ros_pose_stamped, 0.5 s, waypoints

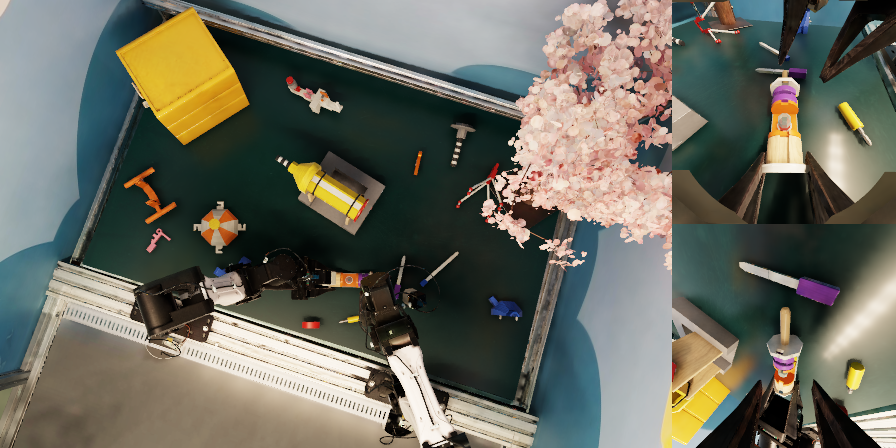R 212 -136 77, 31 29 -91, -88 -27 -38, 51. L 209 -40 23, 25 -83 -50, -96 -29 0, 44. Camera 173 -67 1404, 12 4 -99, 30 -95 0
right_pose: {position: {x: 0.2119, y: -0.1363, z: 0.0768}, orientation: {x: -0.794, y: 0.568, z: -0.042, w: 0.211}}
right_gripper: {position: 0.0507}
left_pose: {position: {x: 0.2091, y: -0.0404, z: 0.0230}, orientation: {x: 0.696, y: -0.517, z: 0.398, w: 0.299}}
left_gripper: {position: 0.0437}

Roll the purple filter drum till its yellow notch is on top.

right_pose: {position: {x: 0.2208, y: -0.1287, z: 0.0531}, orientation: {x: -0.793, y: 0.567, z: -0.046, w: 0.218}}
right_gripper: {position: 0.0518}
left_pose: {position: {x: 0.2096, y: -0.0405, z: 0.0231}, orientation: {x: 0.696, y: -0.517, z: 0.399, w: 0.298}}
left_gripper: {position: 0.0000}
